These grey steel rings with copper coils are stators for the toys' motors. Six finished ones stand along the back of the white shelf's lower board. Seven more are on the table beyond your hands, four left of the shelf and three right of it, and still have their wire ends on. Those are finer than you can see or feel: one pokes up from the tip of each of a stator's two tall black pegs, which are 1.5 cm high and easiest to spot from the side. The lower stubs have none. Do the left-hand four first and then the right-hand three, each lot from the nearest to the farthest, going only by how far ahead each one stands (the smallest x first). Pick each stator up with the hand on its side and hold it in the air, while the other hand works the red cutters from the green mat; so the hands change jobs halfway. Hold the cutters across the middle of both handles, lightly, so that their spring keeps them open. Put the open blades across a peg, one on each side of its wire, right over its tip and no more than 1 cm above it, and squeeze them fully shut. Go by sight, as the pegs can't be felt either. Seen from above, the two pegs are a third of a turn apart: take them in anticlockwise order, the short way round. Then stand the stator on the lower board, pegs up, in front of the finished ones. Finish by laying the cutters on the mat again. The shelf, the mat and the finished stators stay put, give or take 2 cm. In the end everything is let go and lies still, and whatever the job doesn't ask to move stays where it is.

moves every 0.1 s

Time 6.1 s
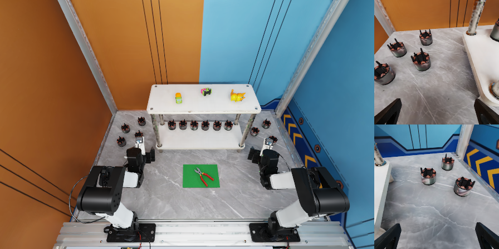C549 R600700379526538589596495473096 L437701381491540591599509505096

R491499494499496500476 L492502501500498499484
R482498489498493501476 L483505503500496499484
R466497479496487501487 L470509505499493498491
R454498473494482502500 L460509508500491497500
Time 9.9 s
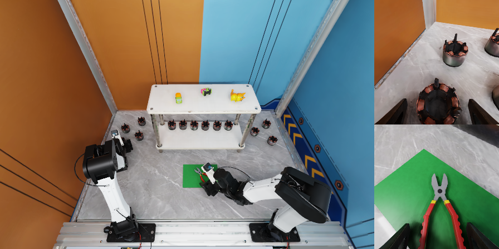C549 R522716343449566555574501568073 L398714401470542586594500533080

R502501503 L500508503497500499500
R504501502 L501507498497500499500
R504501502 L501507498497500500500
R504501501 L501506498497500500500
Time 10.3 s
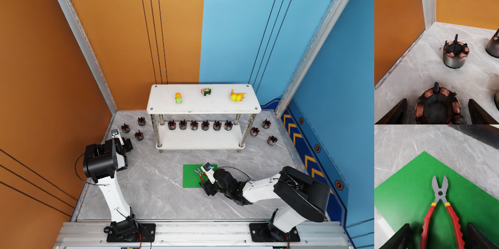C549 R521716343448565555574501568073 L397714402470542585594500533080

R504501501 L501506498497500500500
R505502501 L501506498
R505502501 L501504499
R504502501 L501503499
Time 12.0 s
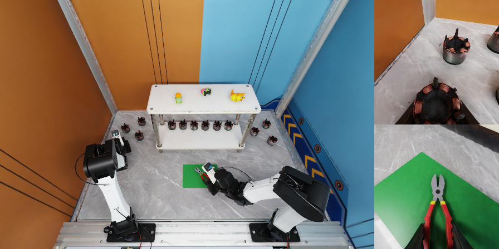C549 R522716344448564557574499568033 L398716401471545584594500533049

R499500499500499500493 L500500500500500500460
R499500499499499500495 L500500500500500500460
hold
hold
R499500499499499500506
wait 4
R499490499 L500490499
R500480499 L500480498
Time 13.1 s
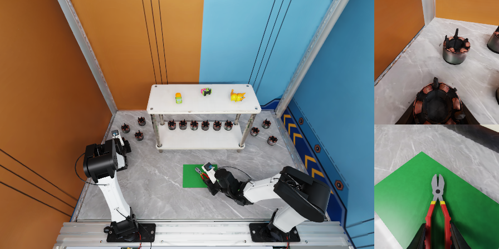C549 R523716344449565556573499568031 L398716401471545584594500533049

R499463500500497500500 L507465493500502500490
R495447503502494502500 L513451489501504500490
R492435506503486503514 L532448479503512501490
R491434504502477502514 L548452471505518501490
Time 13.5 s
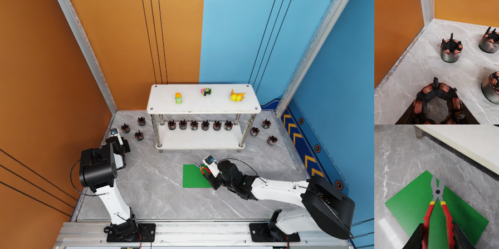C549 R522699346444562554569500572042 L401707395474548583595501530049

R491439501501471501507 L565464464505525501490
R489443496500466500500 L573473462504528500490
R488450490500465501500 L574473464505529500490
R488453488500466501500 L573469465507530500490
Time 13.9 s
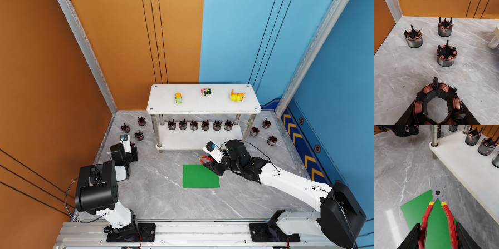C549 R521680350431561540549499587046 L423703382496550586600500505049

R489463486499471502500 L575467467508530500490
R490472486499475501500 L576469467507530499490
R492485486498482501500 L578473469505530499490
R494492488499488501500 L578476469504529499490
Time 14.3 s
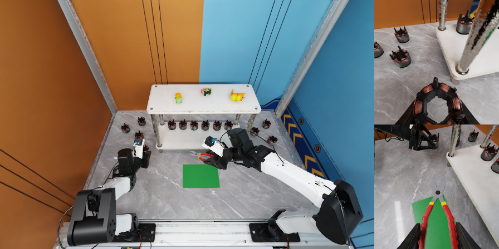C549 R519673349425561524531500595046 L446696372522547586597500475049

R495495492499493502500 L578479471503528499490
R495494496500496502500 L578480473502528498490
R495492498501497503500 L576480477502527498490
R495492500502498503500 L575477481503525498490
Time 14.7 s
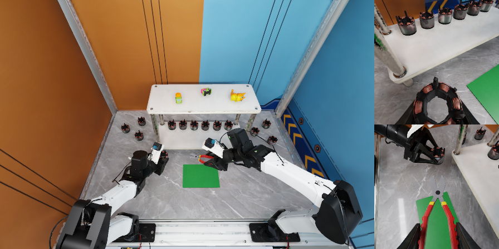C549 R519674347424562521527501596046 L472695362546550573585499447049

R495491500502498503500 L569469488505523497490
R496492501502499502500 L562466494507520496490
R496493502 L547469498506514496490
R498496501 L539473498506512496490
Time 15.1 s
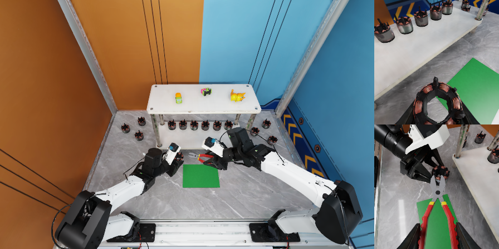C549 R519672347423561520526501596046 L490692359561550562572499430049

R499499501 L526476500506508495490
L515477503506504495490
L509477504506502495490
L508475505506502495490
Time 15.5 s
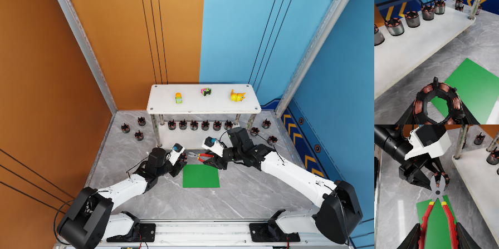C549 R518671347423560521526500596046 L493692358562551559569498428049

L508475505506502495490
L508475505507502495490
L507477504506502495490
L506482502505502496490
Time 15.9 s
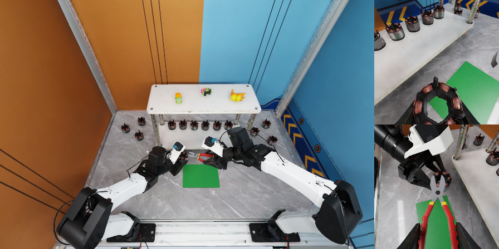C549 R518671347423560521526500596046 L494689359564549560569499427049

L504485502504501496490
L503489502504500497490
L501494501
L500498500
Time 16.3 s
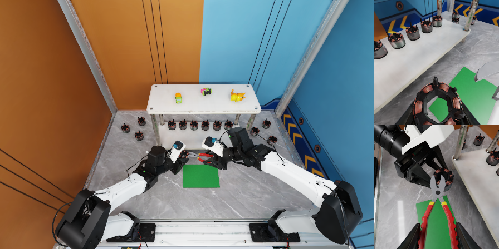C549 R518671347423560521526500596046 L496685359566544561568500427049

hold
L499503500
L499504500
L499504499
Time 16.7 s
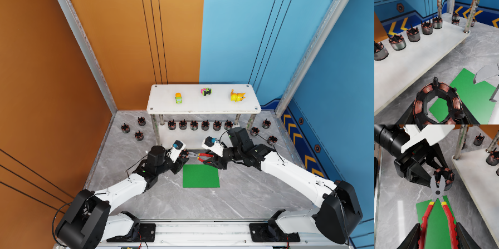C549 R518671347423560521526500596046 L496685359566543561568500427049

L499504499
L498504499
L498504500
L498504500
L498504500
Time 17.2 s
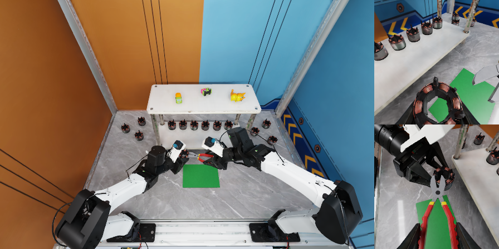C549 R518672347423560521526500596046 L496685359566543561568500427049

L498504500
R492501500499500499500 L498504499
R485502500499500497500 L499504499
R481504501498499496500 L499503499
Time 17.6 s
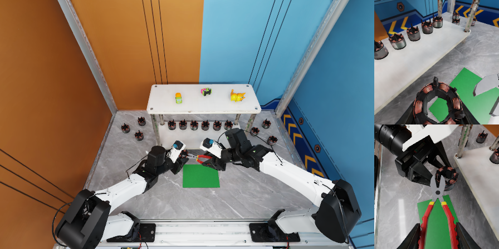C549 R516673346424562519525501597046 L495685359566544561568500427049

R481503506499500495500 L499502500
R489499507500501497500
R495497505
R499496503
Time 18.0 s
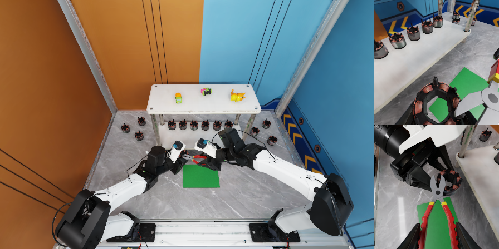C549 R513674347426564519525500597046 L495685359565544561568500427049

R499496503
R499496502
R499496502
R499496502
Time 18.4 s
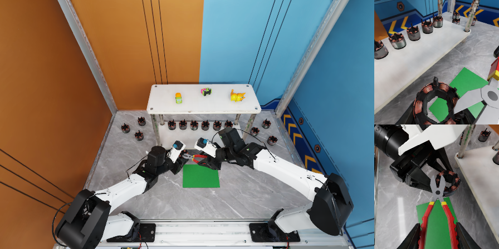C549 R512673347426564520525500597046 L495685359565544561568500427049

R499499501
hold
hold
hold
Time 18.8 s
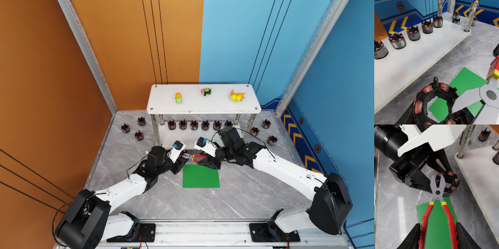C549 R512673348426565520526500597046 L495685359565544561568500427049

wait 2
R501501502
R502501504500501500500
R502501504
R501500503
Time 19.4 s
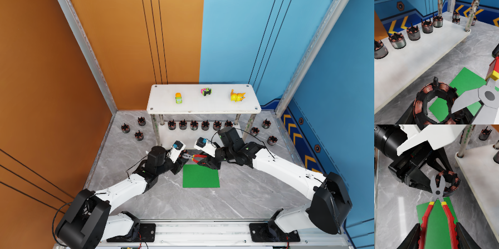C549 R512674348426565519526500597046 L495685359565544561568500427049

R501500502
R501499502
R501499502
R501499502
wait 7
R500500500500500500460
R500500500500500500460
